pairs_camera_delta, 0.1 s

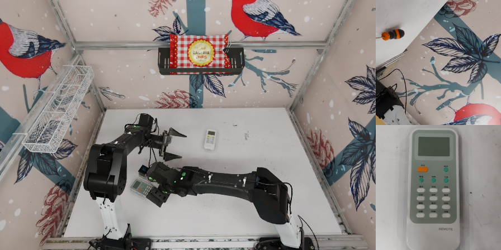R -128 258 816, -51 34 79, 44 -69 57, 85. L -26 93 862, 96 20 18, 23 -97 -13, 89. Camera 885, 0 -64 -77

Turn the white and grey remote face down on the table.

R: position x=+0 y=+0 z=+1 rotation rx=-0.1 ry=+0.1 rz=-0.2 grip=-1 | L: position x=+2 y=-1 z=-6 rotation rx=-2.2 ry=+2.3 rz=-0.6 grip=-1
